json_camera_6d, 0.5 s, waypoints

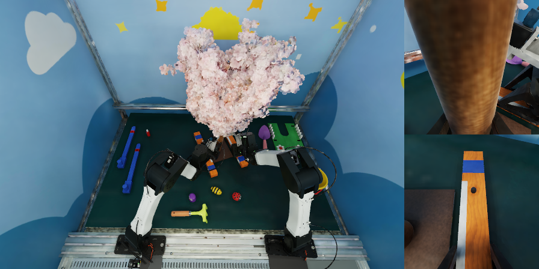R 189 66 1041, -24 -14 96, 95 -25 20, 36. L 87 37 979, 59 -56 59, 80 49 -34, 33. Camera 870, 1 -64 -77
{"right": {"position": [0.189, 0.066, 1.041], "rotation": [-0.210, -0.958, -0.195, 0.947, -0.249, 0.203], "gripper": 0.036}, "left": {"position": [0.087, 0.037, 0.979], "rotation": [0.097, -0.671, -0.735, 0.804, 0.488, -0.339], "gripper": 0.033}}

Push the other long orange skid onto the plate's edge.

{"right": {"position": [0.186, 0.066, 1.041], "rotation": [-0.205, -0.957, -0.208, 0.946, -0.247, 0.207], "gripper": 0.000}, "left": {"position": [0.088, 0.036, 0.979], "rotation": [0.098, -0.671, -0.735, 0.807, 0.485, -0.336], "gripper": 0.000}}
